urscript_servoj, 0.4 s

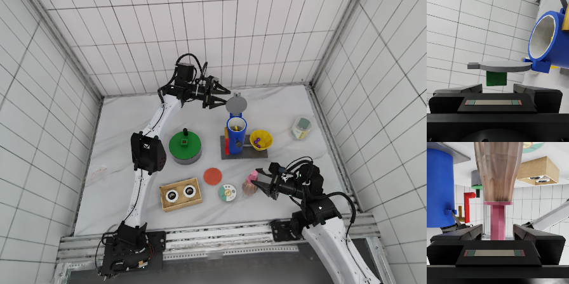R joints 13 19 15 -19 -44 -18, 168 -147 169, 49 82 -28, -86 51 -1, 46. L joints -22 147 145 -33 76 -68, 475 -68 251, -19 -97 -13, -19 17 -97, 47. Camera -121 13 933, 50 -2 -86, -7 -100 -2
servoj([0.2198, 0.3306, 0.2634, -0.3383, -0.7676, -0.3078]) # right
rq_move(132) # right
servoj([-0.3883, 2.5664, 2.5338, -0.5809, 1.3347, -1.1903]) # left
rq_move(129) # left

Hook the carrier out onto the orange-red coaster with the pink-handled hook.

servoj([0.2810, 0.3562, 0.2511, -0.2674, -0.7202, -0.2636]) # right
rq_move(131) # right
servoj([-0.3880, 2.5860, 2.5811, -0.6195, 1.3393, -1.1755]) # left
